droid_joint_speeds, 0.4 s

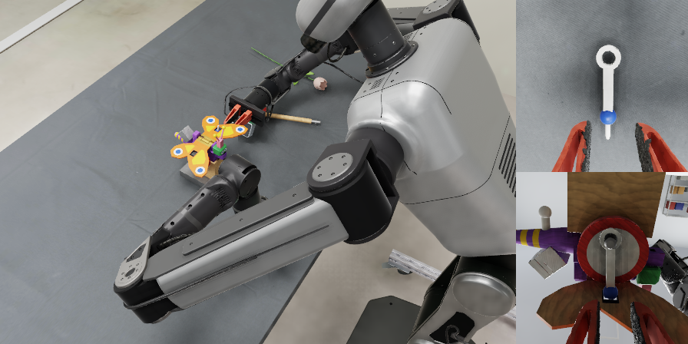R joints 3 140 -99 93 -46 45, 432 -98 111, 6 100 0, -99 6 -9, 18. L joints -7 143 -38 33 89 91, 225 133 50, -5 -14 -99, 22 96 -15, 25. Camera -115 694 983, 34 -58 -74, -86 -50 0

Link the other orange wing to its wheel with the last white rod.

[0.00, 0.00, 0.00, 0.00, 0.00, 0.00, 0.81, 0.06, -0.01, -0.02, 0.04, -0.05, 0.03, 0.73]
